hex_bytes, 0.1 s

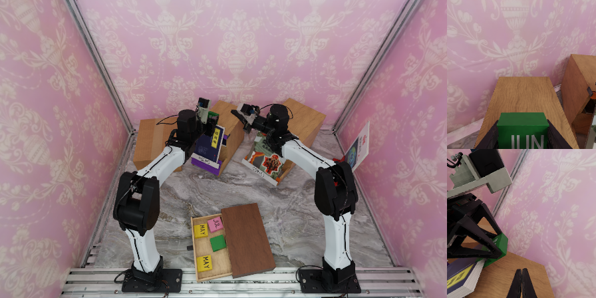R 42 570 657, -85 -3 53, 47 -51 72, 0. L -47 606 674, 46 19 87, 88 0 -47, 46. Camera 885, 0 77 63, 100 0 0

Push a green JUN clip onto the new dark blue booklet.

7FE7F881F8017FC80AFFF80080080080380780FFFF
